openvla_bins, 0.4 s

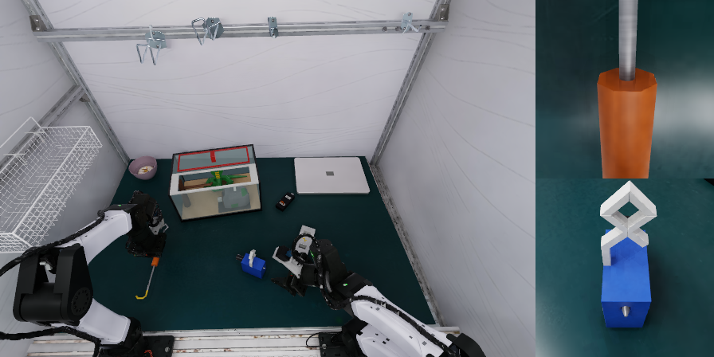R 34 277 775, -77 12 63, 40 -68 62, 63. L -372 255 860, -1 65 76, 100 1 0, 18. Camera 856, -2 -67 -74

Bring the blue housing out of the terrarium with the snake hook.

128 128 128 128 128 128 173 128 134 135 128 128 128 0
